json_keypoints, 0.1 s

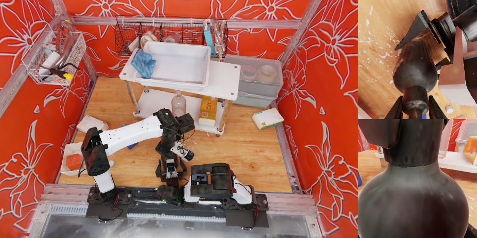R 159 39 51, 98 17 -7, 17 -98 2, 94. L 165 43 145, -2 4 -100, -90 44 3, 32. Camera -173 -21 932, 55 3 -84, 5 -100 0
{"right": {"points": [41.5, 18.4, 59.9, 149.5, 95.1, 50.3, 169.2, -17.1, 52.0]}, "left": {"points": [166.7, 39.0, 265.3, 141.5, 54.9, 146.2, 187.7, 32.0, 144.6]}}

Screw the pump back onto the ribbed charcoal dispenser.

{"right": {"points": [41.4, 19.2, 60.5, 149.4, 95.9, 51.1, 169.1, -16.1, 52.4]}, "left": {"points": [170.1, 38.6, 274.4, 163.5, 50.1, 154.7, 174.3, 33.2, 154.1]}}
